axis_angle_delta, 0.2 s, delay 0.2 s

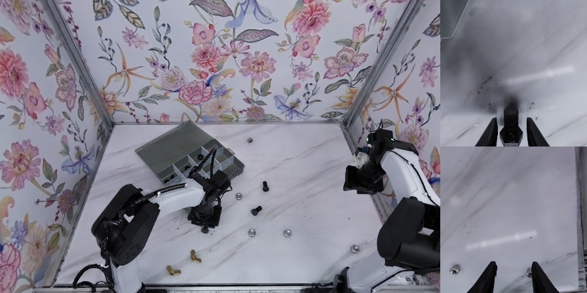R 303 -396 138, 13 0 -99, -26 -97 -3, 40. L 237 93 25, 1 -1 -100, -21 -98 1, 33. Camera -124 40 870, 64 0 -76, -1 -100 -1

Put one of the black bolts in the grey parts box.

right position: 0.0 0.0 0.0; rotation: -0.24 -0.96 0.14 0.1; gripper: 4.0
left position: -0.1 0.0 -0.9; rotation: 0.80 0.60 0.00 1.4; gripper: 3.4
